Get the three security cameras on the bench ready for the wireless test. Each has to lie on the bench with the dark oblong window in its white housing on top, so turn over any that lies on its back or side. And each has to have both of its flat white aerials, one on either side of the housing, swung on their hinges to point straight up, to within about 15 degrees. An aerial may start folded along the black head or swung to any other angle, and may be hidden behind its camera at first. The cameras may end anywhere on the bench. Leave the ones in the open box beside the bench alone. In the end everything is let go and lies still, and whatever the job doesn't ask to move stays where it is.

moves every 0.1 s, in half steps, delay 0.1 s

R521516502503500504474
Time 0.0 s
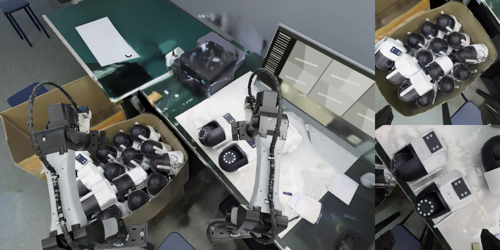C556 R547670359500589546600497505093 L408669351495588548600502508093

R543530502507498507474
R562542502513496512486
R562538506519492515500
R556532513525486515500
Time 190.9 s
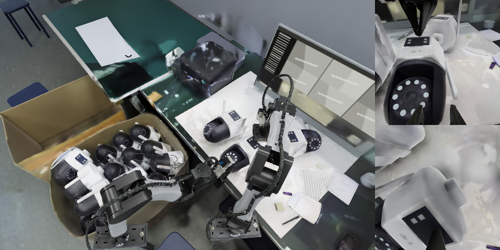C556 R569709371489599512599512496000 L539710342584525547549502413029

R495528503 L511518492505490485500
R492528502 L505526495502492491500
R492526500 L500518498501492494500
R492524500 L498512498501492494500
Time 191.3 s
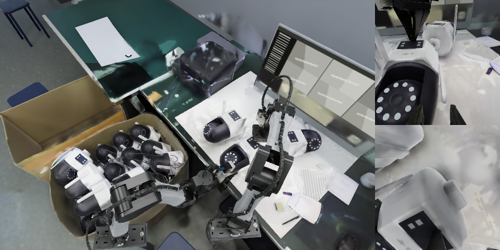C556 R569711372489599513599512496000 L542712339585519549550502413029

R492522500 L500512498501494494500
R492522500 L501518496501494494500
R492524500 L503522495501494496500
R492526500 L504518497501494496500
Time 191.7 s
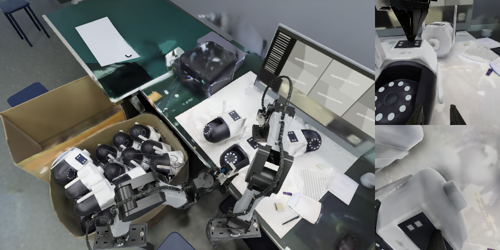C556 R569711372489599513599512496000 L543714339585517550550501414029

R492526500 L502512500501494496500
R492526500 L498502502501494496500
R492526500 L497498505501494494500
R492526500 L497496505501496494500
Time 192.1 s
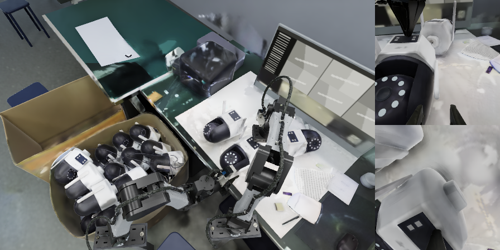C556 R569711372489599513599512496000 L544716338585517550551501414029

R492526500 L496498503
R494526499 L496502503
R494526499 L496504503
R492526500 L496504501
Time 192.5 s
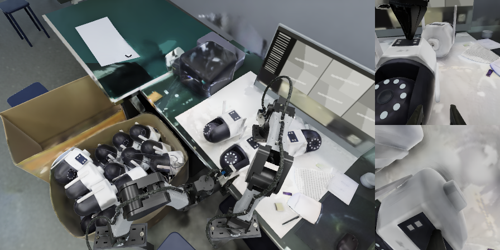C556 R569711372489599513599512496000 L544715338585515551552501414029

R492526500 L496504501
R492526500 L498504498
R494526499 L498506498
R494526499 L498506498
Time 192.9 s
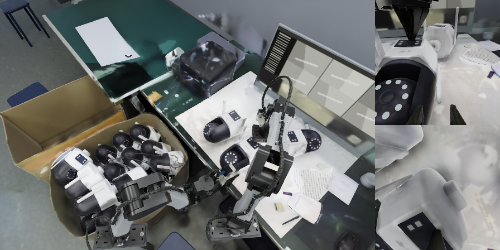C556 R569711372489599513599512496000 L544715339584514552552500415029

R492526500 L498506498
R492526500 L498506498
R492526500 L506508501498500502490
R494526499 L515510503498500502490
R494526499 L522508508498500502494
R492526500 L525502511
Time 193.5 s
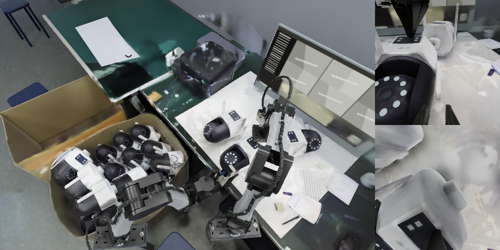C556 R569711372489599513599512496000 L544717338584515552552500415020

R492526500 L525494513
R494526499 L523494512
R492526500 L521498512
R492526500 L521500514
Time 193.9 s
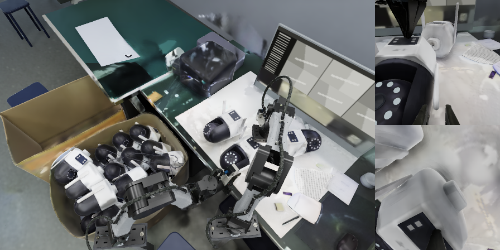C556 R569711372489599513599512496000 L547717340584515552552500415020

R494526499 L517500513
R494526499 L512498510
R492526500 L509496506
R492526500 L507494507
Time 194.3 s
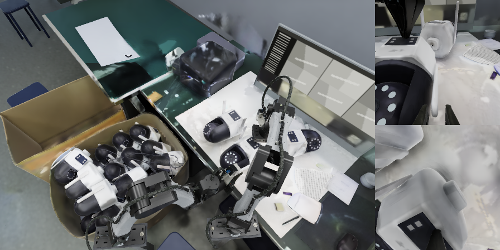C556 R569711372489599513599512496000 L549718340584515552552500415020

R494526499 L507494507
R494526499 L507494507
R494526499 L507496505
R492526500 L502500502
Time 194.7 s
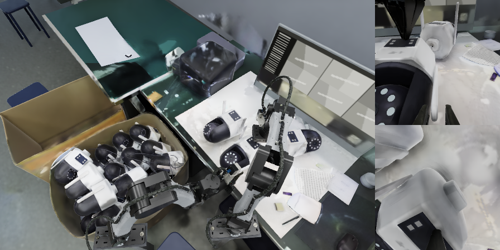C556 R569711372489599513599512496000 L550717341584515552552500415020

R492526500
R494526499
R494526499
R492526500
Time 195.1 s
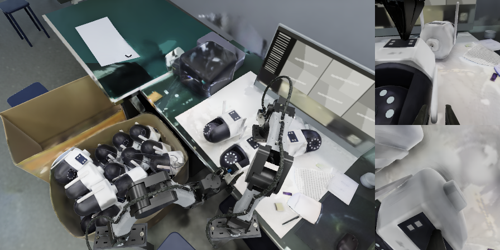C556 R569711372489599513599512496000 L550717341584516552552500415020

R492526500
R494526499
R494526499 L498500502500500500487
R492526500 L498500502500500500487
R492526500 L503484505503500495494
R492526500 L509468506508500488500
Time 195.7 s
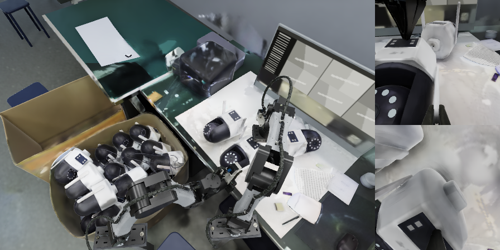C556 R569711372489598513599512496000 L550717341584516552553500415006

R494526499 L523444514512502479500
R494526499 L537420521519500472500
R491526498495500503500 L549402533523500463500
R491526494493500504500 L555390542527498460500
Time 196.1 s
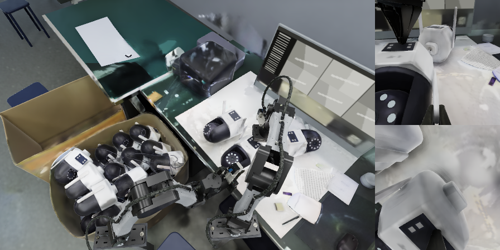C556 R569711373490598515599511496000 L553715341586511551551499414007

R490526490491500506500 L557392550529496460500
R487526488489498506500 L552404557526494464500
R487526486489498506500 L532430547520494476500
R489526486489498506500 L523452542506494501500
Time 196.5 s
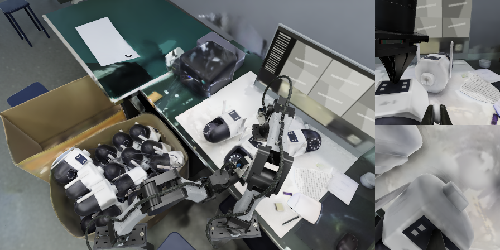C556 R569711373490598516599511496000 L564703346586491551551497414008

R491526485489500504500 L524464538494496522500
R491526487489500504500 L519470533494496522500
R491526487489500504500 L518478531488498531500
R491526487489500504500 L515484525486500531500
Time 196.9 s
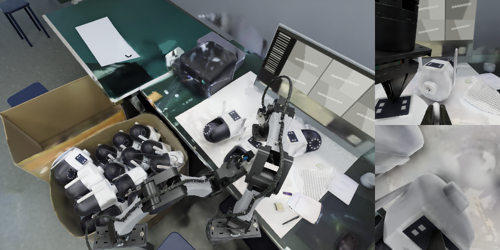C556 R569711373489598516599511496000 L568700350585495552552498415008

R491526487489498504500 L518484527484500534500
R491526487489498504500 L508490519489500525500
R491526487489498504500 L503494514490500522500
R491526487489498504500 L502494512490502522500
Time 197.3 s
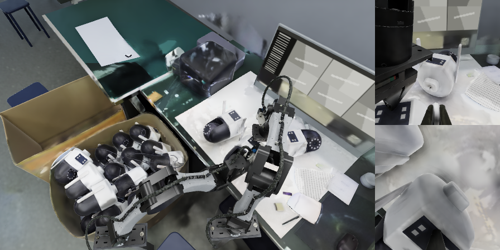C556 R569711373489598516599511496000 L573698353585509552553499415008

R491526487489498504500 L505494513489502525500
R491526487489498504500 L504496511489502525500
R491526487489498504500 L504496511490502522500
R491526487489498504500 L504498509491502518500
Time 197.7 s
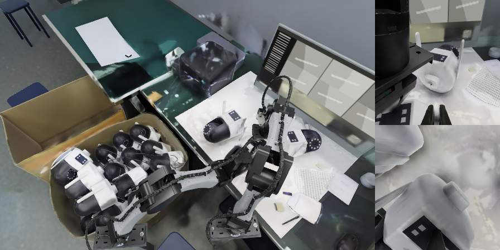C556 R569711373489598516599512496000 L574698355583520552553499415008

R491526487489498504500 L501498506495502513500
R493526485489498504500 L500498502498504509500
R493526485489500504500 L498498502499504504500
R493526485489500504500
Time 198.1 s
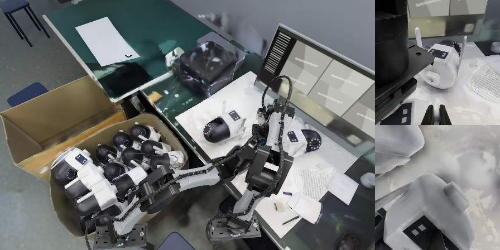C556 R569711373489598516599512496000 L575698356582526551553500415008

R493526485489498504500
R493526485489498504500
R493526485489498504500
R493526485489500504500
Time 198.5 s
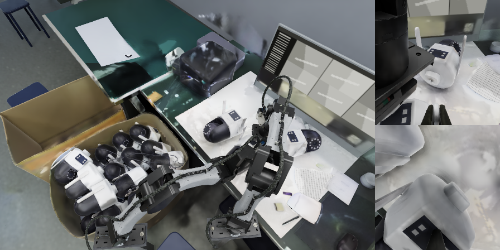C556 R569711373489598517599512496000 L575698356582527551553499415008

R493526485489500504500
R493526485489500504500
R493526485489498504500
R493526485489498504500
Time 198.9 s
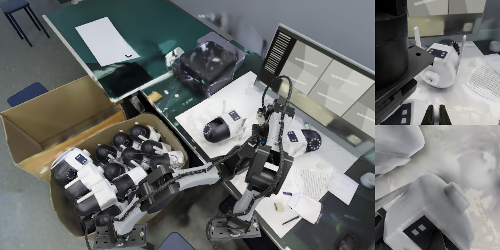C556 R569711373489598517599512496000 L575698356582527550552499415008

R493526485489498504500
R496510493489500504500 L498498500502500502522
R500492498489500504500 L498498500502500502522
R505474503490500502500 L500494500500498500513
R507456505496498501500 L504488497
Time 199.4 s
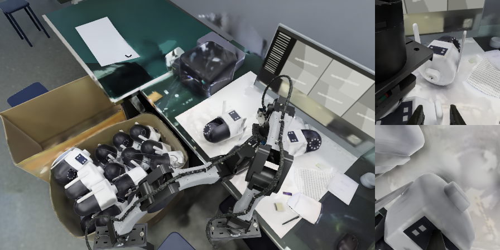C556 R569711374488598514599513496000 L575699356582529549551501414029

R509434504504498497500 L499482494501496494500
R511422502509498496500 L496474493501496494500
R510418500513500493500 L478460482501498494500
R507418496517498493500 L460446471501498494500
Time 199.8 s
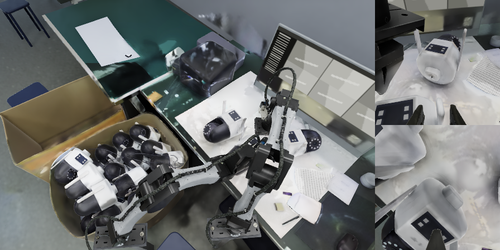C556 R571703377490598518599511496000 L574700356582530549551501414029

R500430490515498493500 L451438467501496494500
R495438487513498493500 L457434470502496489500
R493444485511498496500 L465446478502496489500
R494452489509498496500 L472468481501496494500
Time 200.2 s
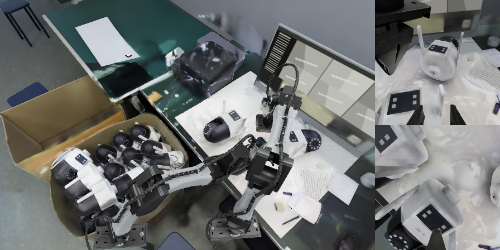C556 R570697376491597522599510497000 L567694353582530549551501414029

R494456491507498496500 L478478484501496494500
R494458491507498496500 L483474485501496494500
R494458491507498495500 L483470485500496492500
R494458491509498494500 L483464485502496491500
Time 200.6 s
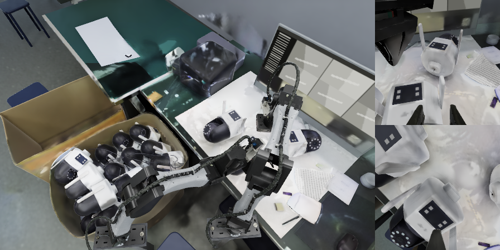C556 R570695376491597522599510497000 L564694351582531549551501414029

R493458493509498494500 L482466483502496491500
R495460493509498494500 L487468484502496491500
R496462493507498495500 L491472487502496491500
R499466494507500495500 L494476491502496491500
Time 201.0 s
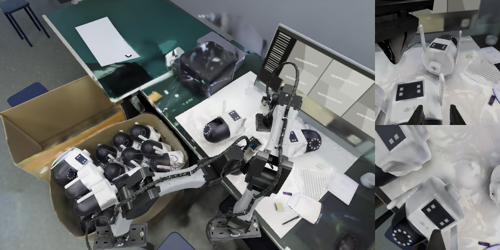C556 R569694376491597523600509498000 L562692350582531549551501414029

R499466494507500496500 L496478493500496492500
R499468494507500495500 L496476493500496492500
R499468494507500495500 L496474493502496491500
R499470496507500496500 L497476495502496491500
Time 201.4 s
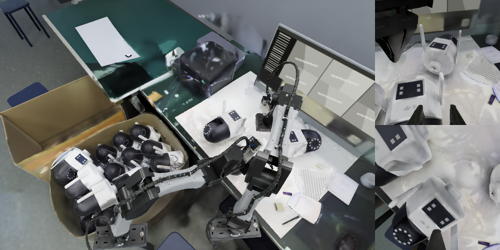C556 R569693375492597523600509498000 L562692349581531549551502414029

R501480496 L500482498501498494500
R502494498 L500490502
R502504498
R502506500
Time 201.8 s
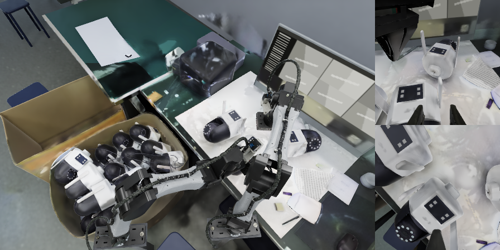C556 R569689375493596527600508498000 L561689349582528550552501415029

R502506502
R502506502
R502506502
R502506502
R502506502
R502506502
R500506502
R496498499498498500540 L478498502498500502500
R493492497498500500540 L454496505495498505500
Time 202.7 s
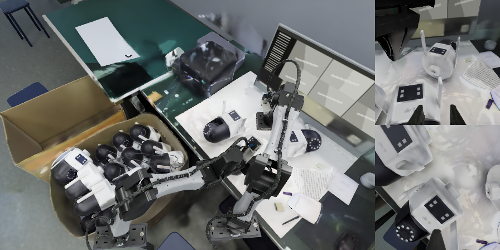C556 R569689375493596527600508498007 L561689349582528550552501415029

R489484494500500498535 L427492504494498509500
R487478495504498497511 L410492508492496512500
R484476493505498495506 L414498509492498512500
R479464488507498495500 L417508502490500512500
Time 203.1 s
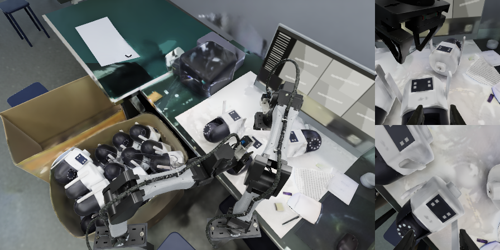C556 R568688374493596526600508499049 L553685349580529552554500416029

R474454483509498494500 L416518496489502515500
R474452481509500494500 L421522493489502516500
R471452479509500494500 L419516492489502516500
R471454477511500494500 L416514488491502516500
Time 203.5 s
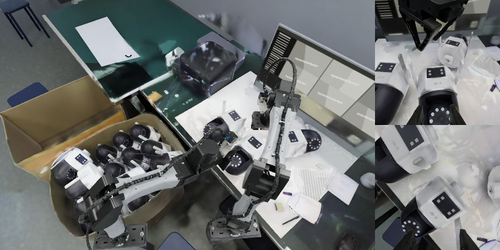C556 R564684373494596528600506501049 L538681351578533553556499417029

R473458479511500494500 L420520485491502516500
R473462475511500494500 L417522484489502516500
R472470473509500496500 L421524483489502516500
R475480475505500497500 L429528484489504518500
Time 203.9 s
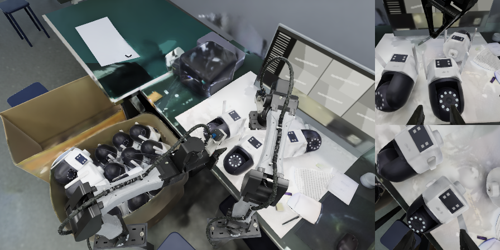C556 R560678371497594534600503503049 L525678350576537553558498418029

R477484478505500497500 L437528482491504518500
R482488481505502497500 L449532482491504516500
R484490483505502497500 L456536482491504516500
R487490488507502496500 L463536487491504514500
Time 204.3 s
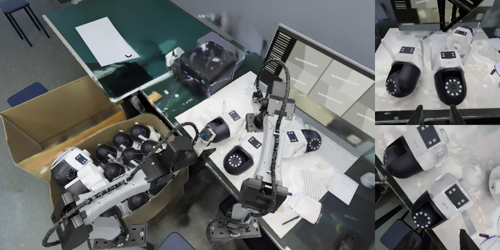C556 R556677367497594535600502504049 L516676348575540553558498419029

R490488492507502496500 L469534490493504514500
R491490494507502496500 L473532489495504513500
R493490495507502496500 L475530489494504511500
R493490495507500496500 L478530490494504511500
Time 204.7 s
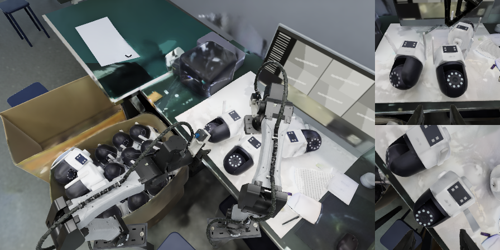C556 R554676366498593536600501504049 L511676347574543552559498419029

R493490495507500496500 L478528492494504511500
R493490495507500496500 L478528492496504511500
R495490497508502498500 L482528493496504509500
R498490498508502498500 L489528494496504509500
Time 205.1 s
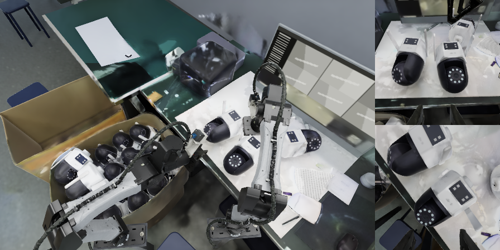C556 R553676365498593537600500504049 L508676346573545552559498419029

R500492500506502499500 L495528495496504509500
R498492500506502499500 L497530495496504509500
R498492502 L497528496497504507500
R500492502 L497526496497504507500
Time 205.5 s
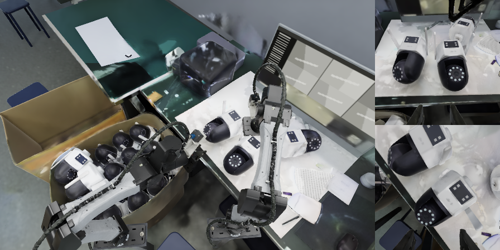C556 R553676364498592538600500504049 L508676346573545551559498419029

R500494502 L498522498497502507500
R500496500 L500514500
L500510500
L500508502
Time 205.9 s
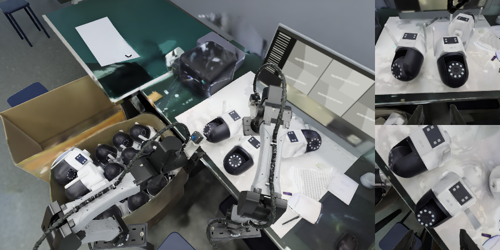C556 R553675364499592540600500503049 L507679345572547550558499418029

L500508502
L500506502
L500506502
L500506500
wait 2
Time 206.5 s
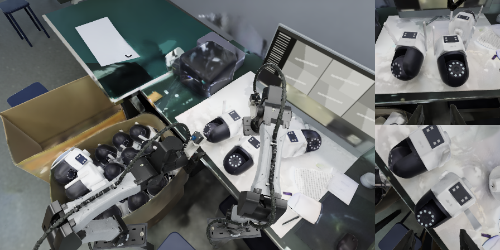C556 R553675364499591540600500503049 L507679345572548550558499418029

hold
hold
hold
hold
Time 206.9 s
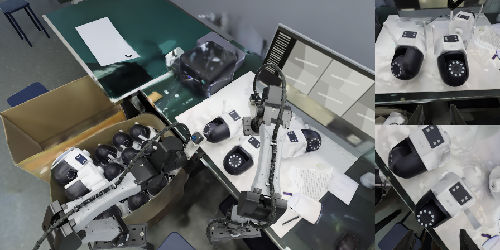C556 R553675364499591540600500503049 L507680345572548550558499418029

hold
hold
hold
hold
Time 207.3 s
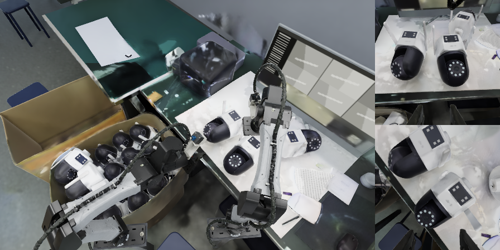C556 R553675364499591540600500503049 L507680345572548550558499418029

hold
hold
hold
hold
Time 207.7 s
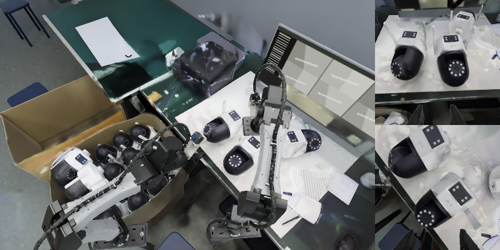C556 R553675364499591540600500503049 L507680345572548550558499418029

done
